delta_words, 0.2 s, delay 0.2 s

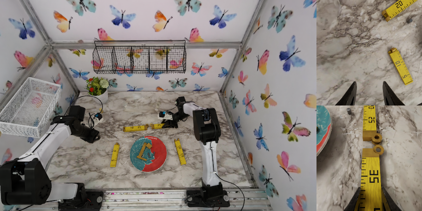R 34 862 540, -73 68 -7, -9 1 100, 30. L -343 760 403, 17 94 28, 88 -2 -48, 43. Camera 884, 0 77 63, 100 0 0

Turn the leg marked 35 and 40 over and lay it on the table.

R near 1 open 17 L tipaway 0 close 1
